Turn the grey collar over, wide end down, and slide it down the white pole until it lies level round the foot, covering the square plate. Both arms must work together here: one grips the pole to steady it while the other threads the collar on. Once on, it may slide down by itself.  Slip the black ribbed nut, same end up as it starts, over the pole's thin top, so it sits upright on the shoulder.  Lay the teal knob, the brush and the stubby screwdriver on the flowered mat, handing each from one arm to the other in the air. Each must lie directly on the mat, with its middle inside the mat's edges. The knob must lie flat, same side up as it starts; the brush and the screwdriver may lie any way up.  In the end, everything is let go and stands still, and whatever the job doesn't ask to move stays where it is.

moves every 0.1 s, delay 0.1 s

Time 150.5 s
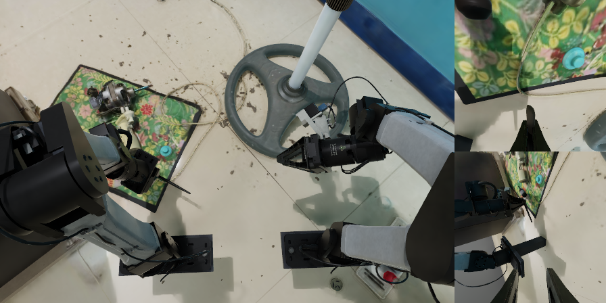C574 R530648290415553500553585503031 L448693290523597508544482588007

L455505490494493514500
L455508491495493514500
L454511491494493513500
L456511489494493512500
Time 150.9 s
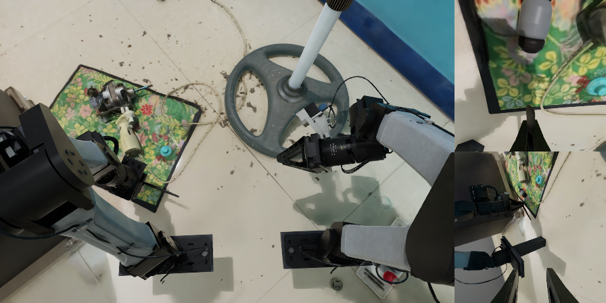C574 R530648290415553500553585503031 L438696286515599504536491593007

L463514492495495511500
L470516495496497510500
L475516495496498509500
L479509496497499508500
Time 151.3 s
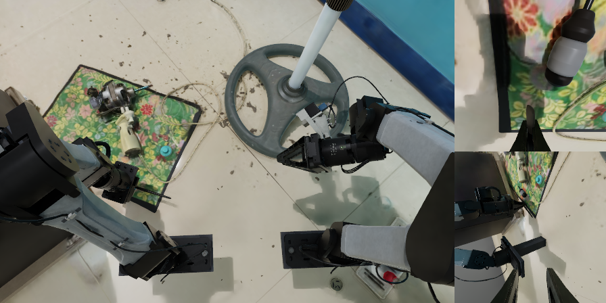C574 R530648290415553500553585502031 L431702283509600501531496595007

L481507498497499507500
L482508500498499507500
L483509499498499506500
L484508499498499506500
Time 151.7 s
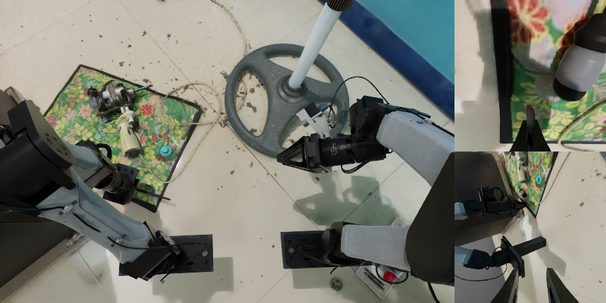C574 R530648290415553500553585502031 L430705283508600500531497595007

L484507499498499506500
L483508500499499506500
L484508500499499506500
L484505499498499506500
